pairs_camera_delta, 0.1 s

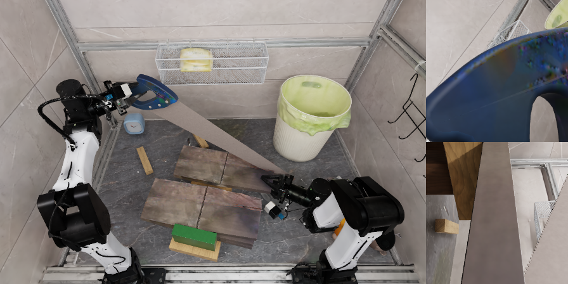R 184 137 829, -88 -36 32, -1 -65 -76, 19. L -223 -163 707, 84 -45 31, 40 89 21, 27. Camera 876, -2 -64 -77

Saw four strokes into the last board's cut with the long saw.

R: position x=+0 y=+0 z=+0 rotation rx=+0.1 ry=+0.0 rz=+0.0 grip=-19 | L: position x=+62 y=+28 z=+14 rotation rx=+3.6 ry=-2.3 rz=-1.4 grip=-27
